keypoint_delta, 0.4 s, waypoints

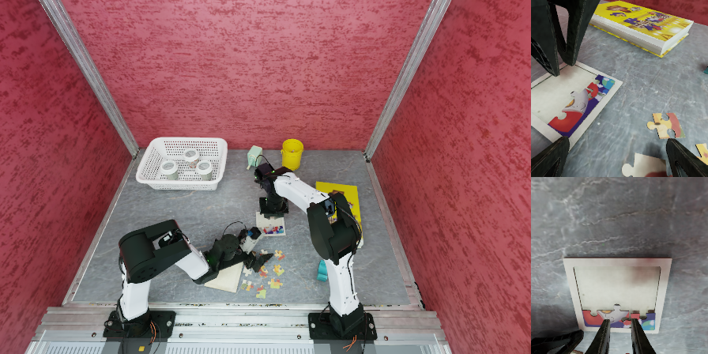R 33 816 470, -4 100 4, 100 4 6, 19. L 0 847 367, 77 41 48, 55 -5 -84, 93. Camera 866, 1 78 63, 100 -1 0

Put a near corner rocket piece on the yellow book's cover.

R495523497508502491499500491 L499505499500506491496509499
